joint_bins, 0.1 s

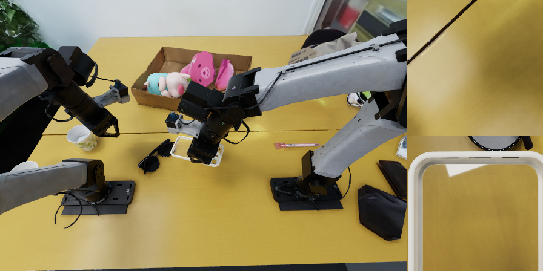R joints 74 87 59 -41 2 2, 95 12 92, 12 34 -93, 95 -32 0, 74. L joints -4 54 47 -74 7 36, 154 277 121, 16 -13 -98, -66 -75 0, 56. Camera -198 3 551, 60 -1 -80, -2 -100 0

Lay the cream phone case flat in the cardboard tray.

118 132 135 124 123 116 166 118 121 124 130 127 118 154
